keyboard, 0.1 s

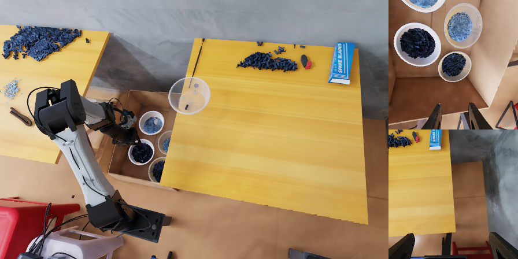R 406 410 111, 11 88 45, 97 1 -26, 92. L -373 927 319, 25 97 -3, 97 -25 -6, 34. Camera 1221, -11 92 37, 99 12 0

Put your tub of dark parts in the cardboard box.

esc
